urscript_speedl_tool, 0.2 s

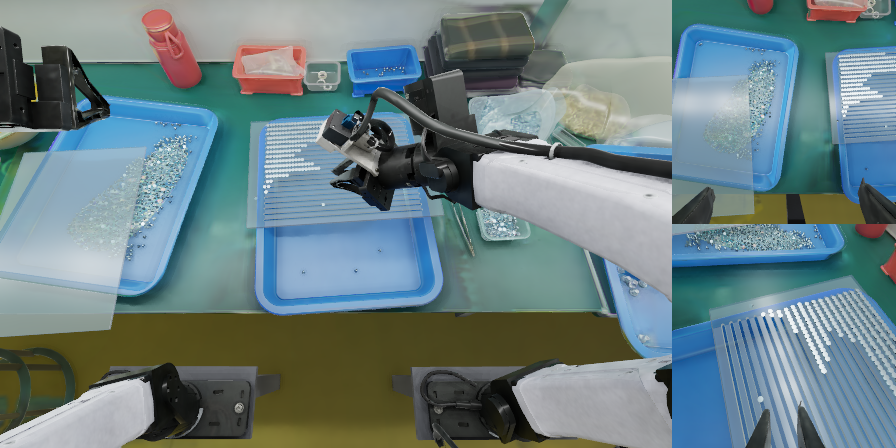R 3 449 278, -76 60 25, 27 -5 96, 15. L -274 241 226, 0 87 49, 100 -1 1, 92. Camera 552, 0 91 40, 100 0 0

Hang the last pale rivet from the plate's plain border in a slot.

speedl(in_tool([0.061, -0.043, 0.080, -0.30, -0.07, 0.29]), a=5) # right
rq_move(214) # right
speedl(in_tool([0.000, 0.000, 0.000, 0.00, 0.00, 0.00]), a=5) # left
rq_move(0) # left
